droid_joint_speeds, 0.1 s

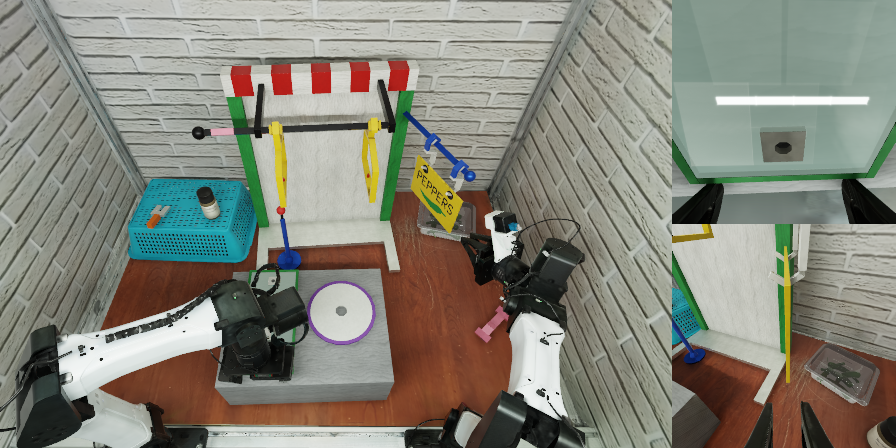R joints -29 66 45 -3 -53 -20, 350 -345 268, 87 43 -26, 45 -89 0, 19. L joints -61 86 72 -78 7 -62, 102 81 155, -13 -3 -99, 3 -100 3, 82. Camera -115 -57 903, 62 0 -78, 0 -100 1

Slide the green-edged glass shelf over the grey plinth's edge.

[0.00, 0.00, 0.00, 0.00, 0.00, 0.00, 0.77, 0.19, 0.08, 0.08, -0.03, -0.02, 0.25, 0.08]
